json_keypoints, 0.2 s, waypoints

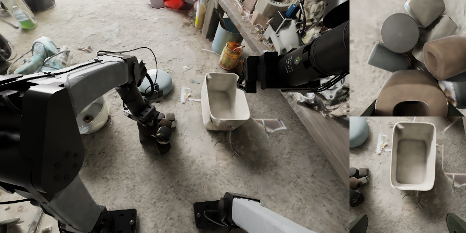R 274 -238 310, 45 -1 -90, -3 -100 -1, 92. L 305 54 71, -21 -23 -95, -60 -74 31, 68. Camera 60 -10 557, 48 -8 -87, -8 -100 4
{"right": {"points": [220.2, -237.6, 417.4, 275.4, -182.3, 310.4, 271.8, -294.4, 309.4]}, "left": {"points": [329.7, 81.3, 185.5, 278.0, 21.8, 84.9, 331.1, 86.5, 57.8]}}

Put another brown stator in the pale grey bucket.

{"right": {"points": [220.2, -237.6, 417.5, 275.5, -182.3, 310.6, 271.9, -294.4, 309.5]}, "left": {"points": [329.4, 82.4, 190.1, 290.5, 37.2, 83.4, 318.8, 71.5, 68.8]}}
